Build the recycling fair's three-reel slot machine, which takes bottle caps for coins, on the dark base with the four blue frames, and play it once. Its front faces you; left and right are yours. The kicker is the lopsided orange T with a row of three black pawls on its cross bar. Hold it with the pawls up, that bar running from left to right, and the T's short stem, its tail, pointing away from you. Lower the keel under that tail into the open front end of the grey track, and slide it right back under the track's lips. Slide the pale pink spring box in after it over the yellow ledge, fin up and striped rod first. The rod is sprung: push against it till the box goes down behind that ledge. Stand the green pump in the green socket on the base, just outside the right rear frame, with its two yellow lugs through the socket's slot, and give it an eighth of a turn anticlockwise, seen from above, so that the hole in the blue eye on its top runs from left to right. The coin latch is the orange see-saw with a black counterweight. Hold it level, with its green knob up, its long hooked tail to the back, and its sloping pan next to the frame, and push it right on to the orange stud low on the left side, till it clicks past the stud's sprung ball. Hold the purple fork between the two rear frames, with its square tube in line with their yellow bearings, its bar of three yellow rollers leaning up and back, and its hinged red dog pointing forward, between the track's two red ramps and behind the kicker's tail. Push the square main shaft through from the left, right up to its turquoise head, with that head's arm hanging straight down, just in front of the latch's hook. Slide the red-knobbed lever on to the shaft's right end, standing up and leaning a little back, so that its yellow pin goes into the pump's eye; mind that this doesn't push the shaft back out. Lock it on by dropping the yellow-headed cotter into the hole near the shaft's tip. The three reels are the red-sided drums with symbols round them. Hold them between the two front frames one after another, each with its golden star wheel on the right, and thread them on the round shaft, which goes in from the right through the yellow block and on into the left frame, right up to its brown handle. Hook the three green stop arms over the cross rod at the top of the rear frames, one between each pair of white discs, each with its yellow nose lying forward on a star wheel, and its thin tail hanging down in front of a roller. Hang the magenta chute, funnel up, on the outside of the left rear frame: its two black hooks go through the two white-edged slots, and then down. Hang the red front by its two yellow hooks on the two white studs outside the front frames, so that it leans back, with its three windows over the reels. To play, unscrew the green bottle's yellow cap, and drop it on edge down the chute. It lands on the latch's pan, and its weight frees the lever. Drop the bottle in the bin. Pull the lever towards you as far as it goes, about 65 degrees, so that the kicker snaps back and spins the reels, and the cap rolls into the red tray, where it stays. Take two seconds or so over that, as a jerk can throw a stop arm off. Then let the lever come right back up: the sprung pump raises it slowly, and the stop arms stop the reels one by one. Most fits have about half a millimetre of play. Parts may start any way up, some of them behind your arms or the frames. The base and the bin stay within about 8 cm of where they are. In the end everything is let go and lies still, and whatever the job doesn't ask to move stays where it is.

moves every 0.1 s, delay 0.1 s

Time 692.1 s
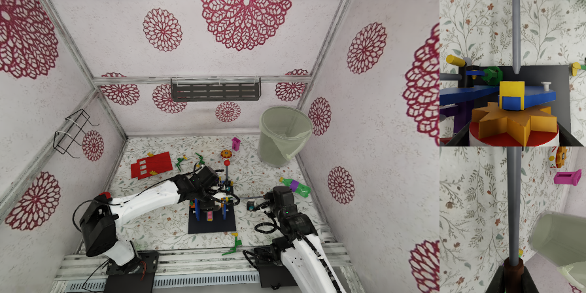C549 R556685333492570570495429570017 L500687329548586517504517401071

R497501502
R499501502
R501500502
R500499503
R500498503
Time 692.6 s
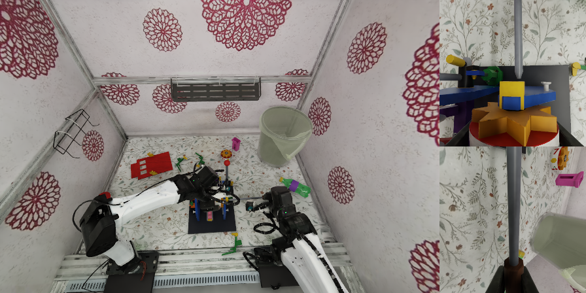C549 R556686333491571570495430571017 L500687329548586517504517401071

R500498503
R500498503
R499498502
R499498502
hold
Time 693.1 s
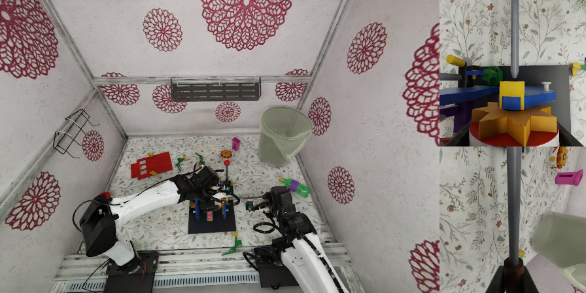C549 R556686333492571570496429571017 L500687329548586517504517401071

hold
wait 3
R501499500500500501490
R502498499
R501498499
R500498499
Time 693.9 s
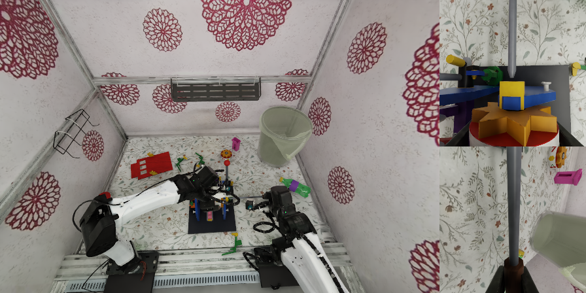C549 R556686333492571570497429571016 L500687329548586517504517401071

R499498499
R499498499
R500498499
R500498499
R499498499
R499498499
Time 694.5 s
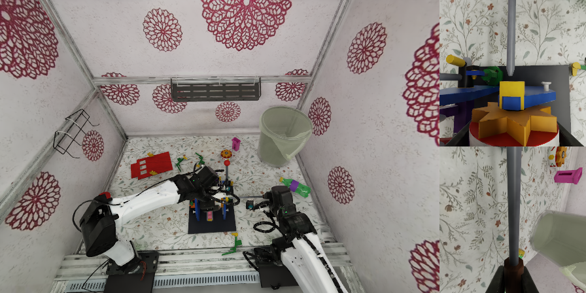C549 R556686333492571570497429571017 L500687329548586517504517401071

R499498499
hold
hold
hold
R500498500
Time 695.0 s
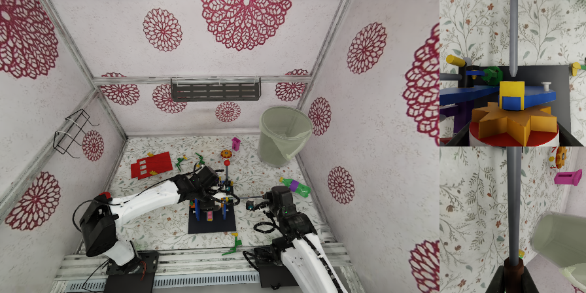C549 R556686333491571570497429571017 L500687329548586517504517401071

hold
hold
hold
hold
R498500500500500500508 L501499500500500500508
R497500500 L503498500
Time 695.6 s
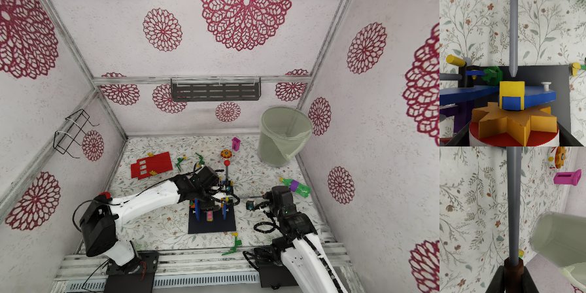C549 R556685333491571570497429571017 L500687329548586517504517401071

R496500500 L504497500500500499500
R496501501 L504497500
R496501501 L504498499
R495502501499502501500 L504499499
R494502501 L504499499
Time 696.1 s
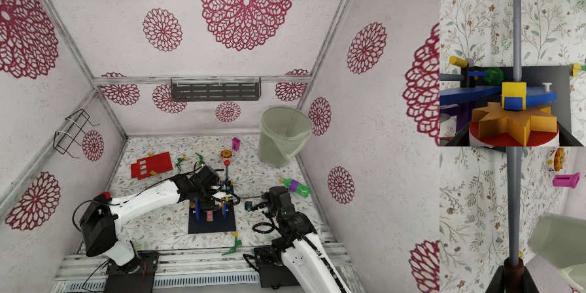C549 R554685333491570571496429570017 L501686330549586517505517402072

R495501501 L504499499
R495501501500500502500 L504500499
R495501501 L504500499
R493501501 L504500500
R492501501 L504500500
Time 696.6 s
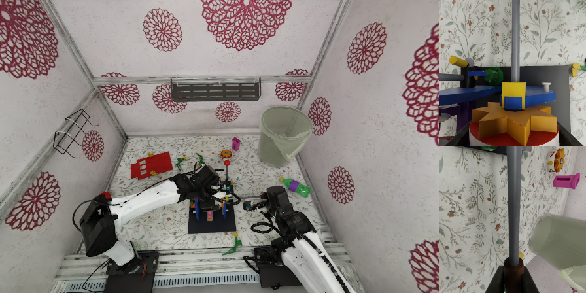C549 R553685333491570571496429570017 L501686330548586517505517402072

R492501501 L504500500
R494501502 L504500500
R494501502 L504500500
R494501502 L504499501
R494501502 L504498501
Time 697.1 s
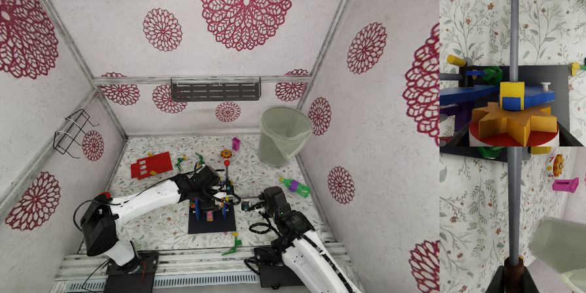C549 R550685333489570570496429570017 L501686329548586517505516401072

R495501502 L504498501
R495501502 L504499501
R495501502 L504499501
R494501502500500502500 L504498501
R494501503 L504498501
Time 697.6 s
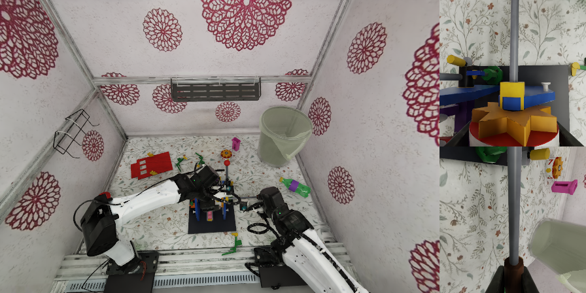C549 R549685332490570570496429570017 L501686329547586517505516401072

R492501502 L504498501501501497500
R489501502 L504498501501501497500
R490501503 L504498501501501497500
R490501503 L504497501501501497500
R490501503 L504496500501501497500
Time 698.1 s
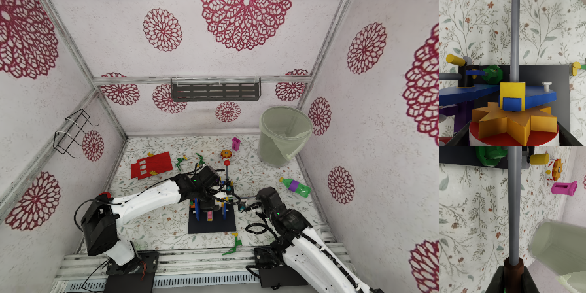C549 R547685332490570570496429570017 L500687330547587517505516401072

R489500503 L504496500501501497500
R488500503500499503500 L504496500501501497500
R489500503500499503500 L504496500501501497500
R490499502500499503500 L503497500501501497500
R489499502501499503500 L503497500501501497500
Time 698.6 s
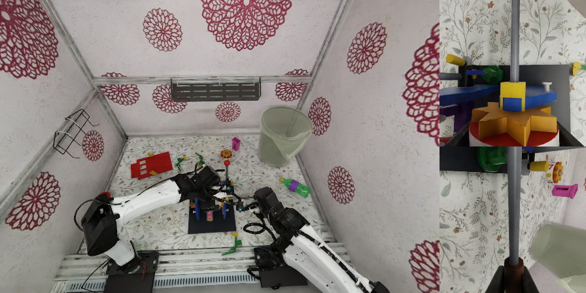C549 R545685332489571570496430571017 L500687330547587517505516401072

R489499502501499503500 L503497500501501497500
R488499503501500503500 L503497500501501497500
R488499503501500503500 L503496500501501497500
R488498503501500503500 L503496500501501497500
R489498503501500503500 L503496500
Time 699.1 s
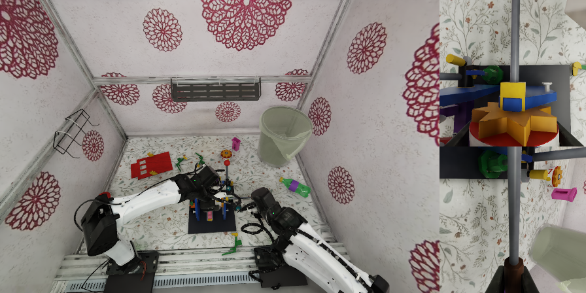C549 R542685332488571570496430571017 L500687330547587517505516401072

R488498503501500503500 L503496500
R487498503501500503500 L503496500
R487498503501500503500 L503496500
R489498503501500504500 L503496500
R490498503501499504500 L503496500
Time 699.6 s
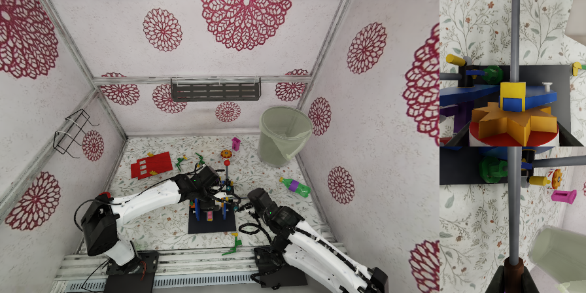C549 R540685332489571570496430571017 L500687330547587517505516401072

R491498503501499504500 L503496500
R492498503501499504500 L503496500
R492498503501499504500 L503496500
R492498503501499504500 L503496500
R492498503501499504500 L503496500
R493498503502500503500 L503496500
R494497502502500503500 L503496500
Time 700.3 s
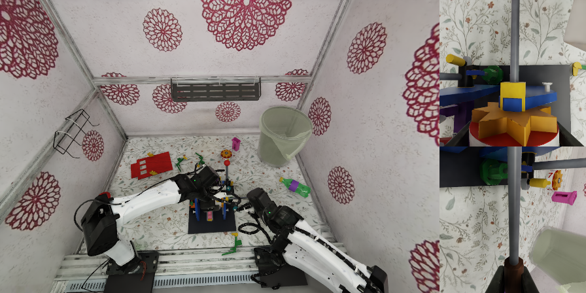C549 R540685332488571569496430571017 L500687330547587517505516401072

R494497502502500503500 L503496500
R495497502502500503500 L503496500
R496497502502500503500 L503496500
R496497502 L503496500
R498498502 L503496500
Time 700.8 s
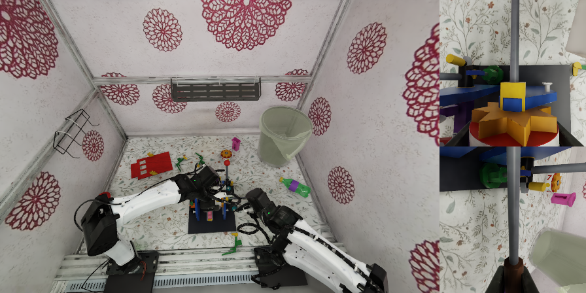C549 R538685332486571569497430571017 L501687330547587517505516401072

R502499502 L503496500
R503499502 L503496500
R503500502 L503496500
R503500502 L503496500
R504500501 L503496500
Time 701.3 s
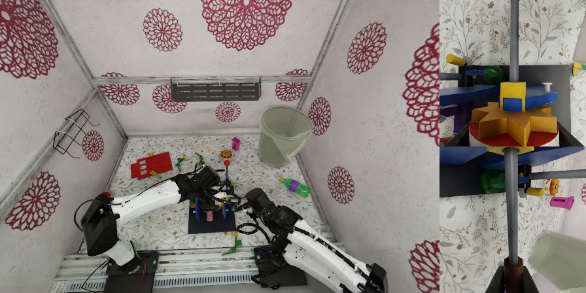C549 R537685332484570569497429571017 L501687330547586517505516401072

R503500501 L503496500
R503500501 L503496500
R505501499499502497500 L500498501500501499515
R508502498499502496500 L498499501500500500515
R508501498500502496500 L492503500499499502509
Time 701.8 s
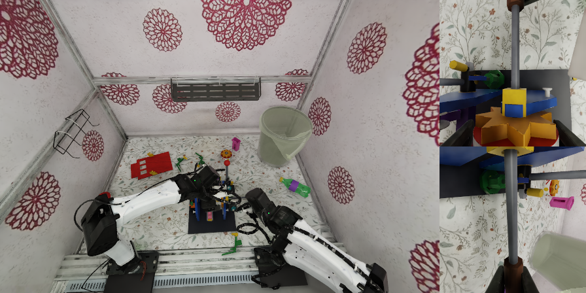C549 R537685332484570569497429571017 L504684330554583518505518402086

R508501498500502496500 L483509499498498507500
R508502498499502496500 L479512497497498509500
R509503499499502496500 L477513496496497511500
R509502499499502496500 L477514496496497511500
R511502498499502496500 L476514496496497511500
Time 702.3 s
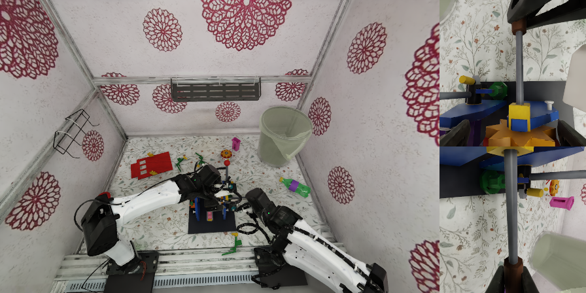C549 R537685332484570569497429571017 L506683331556580519504519402086

R513503499499502495500 L477514495496497511500
R515503499499502496500 L478514495496498511500
R516503499499502496500 L480512496497498510500
R514503498499502496500 L484509496497498508500
R511503498499502495500 L488507497498499505500
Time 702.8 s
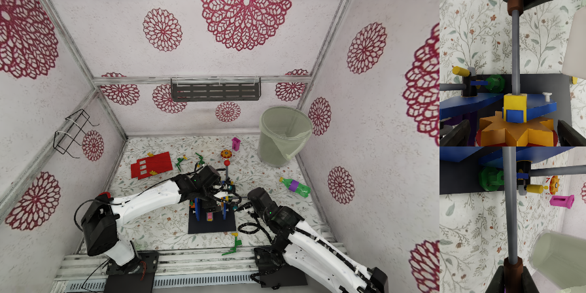C549 R539685332484570569498429571017 L503686330550585517505517402086

R509503498499502496500 L492504498499499503500
R509503498499502496500 L496501499
R509503498499502496500 L498501499
R509503498499502496500 L500502499
R509503499499502496500
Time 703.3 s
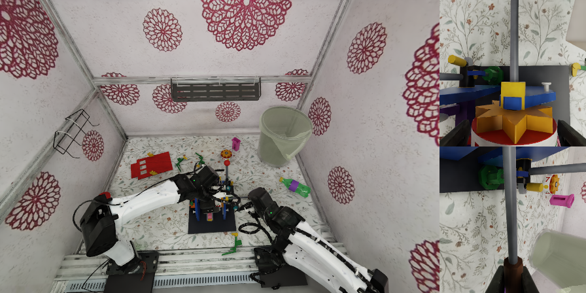C549 R539685332484570569498429571017 L500686329548586517505517402086

R508503499499502496500
R507504499499501496500
R506503499499501497500
R505502499
R504502499
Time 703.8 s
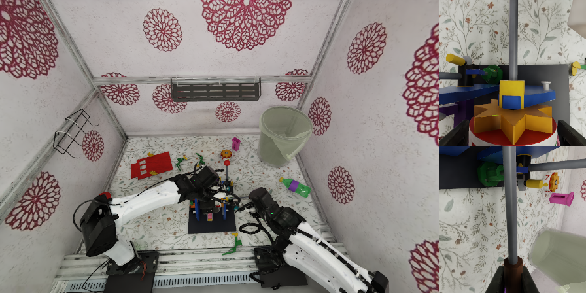C549 R540684332485570570497429570017 L500687329548586517505516401086

R502502500500503495514
R500501501500505492512
R497502499499504494507
R492501497497500498500
R492499496497498502500
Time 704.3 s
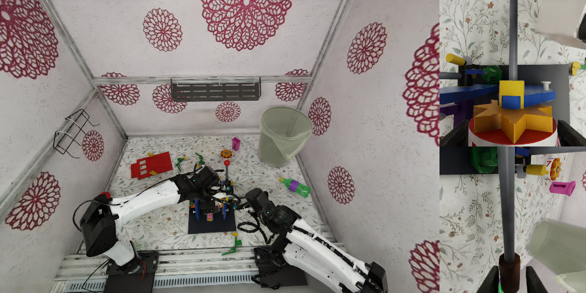C549 R543685334498569572497428569029 L500687329548586517505516401086

R491499496497496503500
R489500495497495503500
R488500494496494503500
R489501495496495503500
R491502496497496502500
